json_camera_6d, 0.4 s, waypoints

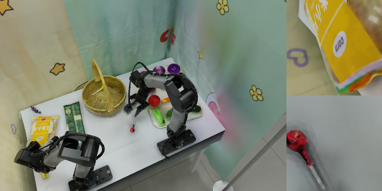R -52 92 1277, -38 76 53, -75 -59 29, 35. L -517 252 1161, -48 -23 85, 45 76 46, 60. Camera 1164, -1 -59 -81
{"right": {"position": [-0.052, 0.092, 1.277], "rotation": [-0.533, 0.290, -0.795, -0.755, -0.587, 0.292], "gripper": 0.035}, "left": {"position": [-0.517, 0.252, 1.161], "rotation": [0.749, -0.607, 0.265, 0.453, 0.762, 0.463], "gripper": 0.060}}

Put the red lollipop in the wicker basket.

{"right": {"position": [-0.038, 0.120, 1.259], "rotation": [-0.506, 0.227, -0.832, -0.794, -0.499, 0.346], "gripper": 0.035}, "left": {"position": [-0.517, 0.252, 1.161], "rotation": [0.750, -0.607, 0.264, 0.453, 0.762, 0.464], "gripper": 0.060}}
